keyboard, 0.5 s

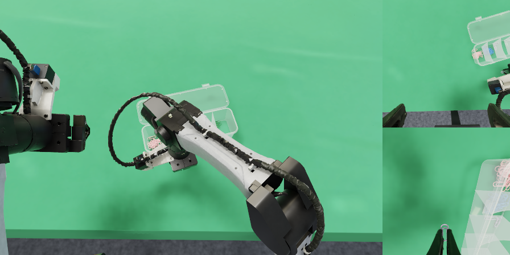R -31 705 245, -3 100 4, -32 -4 95, 7. L -254 479 226, 1 89 46, 100 0 -3, 93. Camera 779, 0 90 44, 100 0 0

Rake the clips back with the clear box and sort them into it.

R> d13 r14 w72 e2 x5
